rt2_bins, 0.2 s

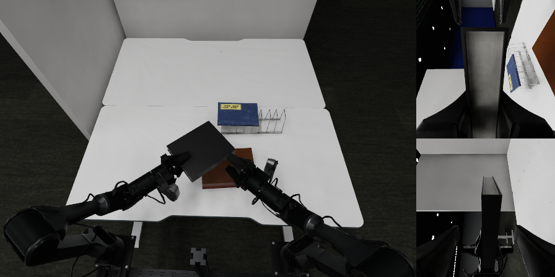R 233 -90 281, 67 75 0, 0 0 -100, 77. L 250 52 276, 63 -78 -1, 0 1 -100, 27. Camera -119 -43 964, 55 4 -84, 4 -100 -2

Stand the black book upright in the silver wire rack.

0 135 134 128 128 128 131 58 128 128 128 128 128 128 255
